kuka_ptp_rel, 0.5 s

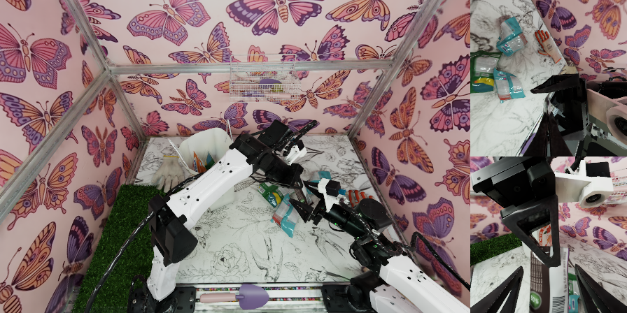R joints 19 46 18 25 -31 -1, 252 -127 246, 65 76 -4, 76 -65 0, 77. L joints -48 116 122 -62 34 -21, 261 -122 273, -10 -72 -69, -57 -52 63, 3. Camera -52 69 798, 64 0 -77, -1 -100 -1

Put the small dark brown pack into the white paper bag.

R: PTP_REL {A1 -18.04, A2 -22.15, A3 -1.63, A4 -21.01, A5 -18.40, A6 -0.83}
R: GRIP(76.7)
L: PTP_REL {A1 0.27, A2 -6.52, A3 -4.74, A4 -0.32, A5 -6.84, A6 -4.69}
L: GRIP(0.0)
